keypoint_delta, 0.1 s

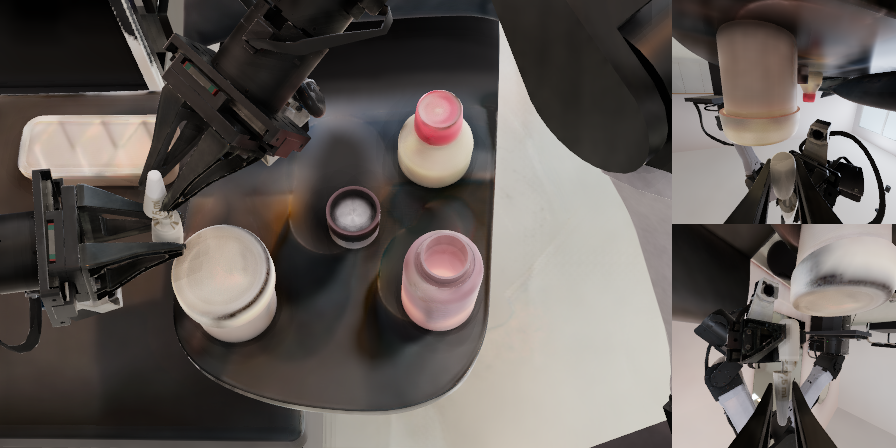R -144 548 279, -65 45 -61, 71 9 -70, 17. L -155 605 266, 96 19 20, -20 2 98, 22. Camera 1328, -4 91 41, 100 5 0

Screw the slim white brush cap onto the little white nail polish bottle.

R501504500508507497502506504 L499499500505497481496498524
